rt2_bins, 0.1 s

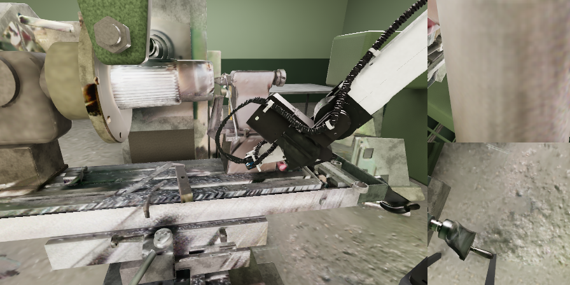R 274 -271 313, 46 0 -89, 2 -100 1, 94. L 328 287 142, 73 -64 -22, 50 28 82, 37. Camera -35 693 320, 83 -44 -35, -47 -88 0

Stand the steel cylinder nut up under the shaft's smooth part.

0 128 128 128 128 128 128 0 130 132 128 138 120 128 255
